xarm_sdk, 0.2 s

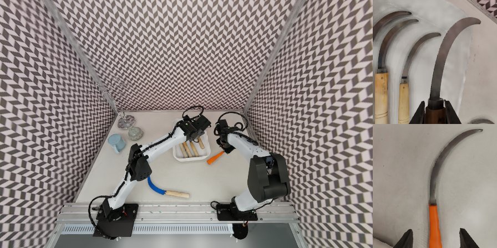R 332 -305 98, 22 -29 -93, -83 -56 -2, 47. L 410 -107 155, 61 -11 -79, 34 -86 37, 21. Camera -42 -58 798, 63 1 -78, 0 -100 -1
right.set_servo_cartesian([332.4, -304.8, 98.0, -178.8, -21.2, -56.4])
right.set_gripper_position(421)
left.set_servo_cartesian([410.1, -107.1, 155.5, 154.6, -29.2, 34.3])
left.set_gripper_position(193)

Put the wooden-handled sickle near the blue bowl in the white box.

right.set_servo_cartesian([326.2, -309.8, 95.2, -181.1, -21.4, -55.7])
right.set_gripper_position(431)
left.set_servo_cartesian([404.4, -112.0, 158.9, 153.9, -30.2, 37.0])
left.set_gripper_position(0)
